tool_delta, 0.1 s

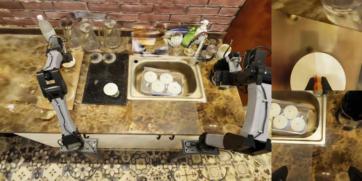R 445 657 411, 1 88 48, 100 -1 0, 92. L -460 900 710, -14 85 51, 96 0 27, 12. Camera 964, 2 89 46, 100 -2 0

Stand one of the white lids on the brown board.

R500500500 L486499522500498500539
